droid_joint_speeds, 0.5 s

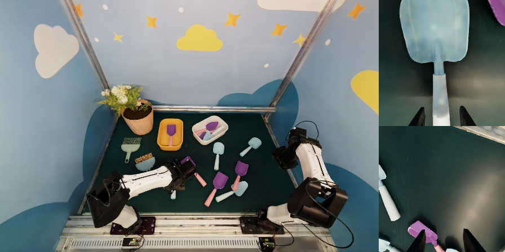R joints -23 83 71 -66 -1 46, 263 -422 146, 17 -7 -98, -93 -35 -14, 44. L joints -53 86 50 -49 -12 -52, 180 122 45, 22 6 -97, -3 -100 -7, 38. Camera -116 70 872, 65 -3 -76, 0 -100 3

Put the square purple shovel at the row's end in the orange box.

[0.00, 0.00, 0.00, 0.00, 0.00, 0.00, 0.52, -0.36, 0.29, 0.36, -0.06, 0.06, 0.06, 0.52]
